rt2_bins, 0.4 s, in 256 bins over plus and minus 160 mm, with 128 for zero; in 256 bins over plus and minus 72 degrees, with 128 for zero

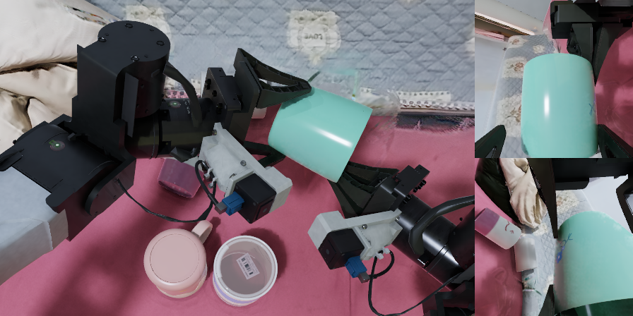R 318 -113 238, 62 77 -12, 44 -22 87, 6. L 341 -53 293, 29 -90 -32, -42 18 -89, 92. Camera 108 -23 744, 38 4 -92, 9 -100 0

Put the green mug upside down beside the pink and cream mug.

0 128 127 128 128 128 128 253 131 120 126 128 128 128 0
